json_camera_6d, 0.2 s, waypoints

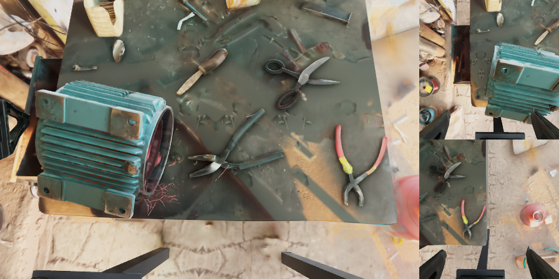R 414 -14 357, 1 -20 98, 100 2 0, 92. L -291 -26 382, 2 -20 98, 100 3 -2, 92. Camera 658, -2 -28 -96
{"right": {"position": [0.414, -0.014, 0.357], "rotation": [0.024, -0.980, -0.200, 1.000, 0.025, -0.003], "gripper": 0.092}, "left": {"position": [-0.291, -0.026, 0.382], "rotation": [0.024, -0.980, -0.198, 0.999, 0.028, -0.016], "gripper": 0.092}}

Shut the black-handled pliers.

{"right": {"position": [0.408, -0.013, 0.360], "rotation": [-0.039, -0.982, -0.184, 0.999, -0.036, -0.019], "gripper": 0.092}, "left": {"position": [-0.291, -0.026, 0.382], "rotation": [0.024, -0.980, -0.198, 0.999, 0.028, -0.016], "gripper": 0.092}}
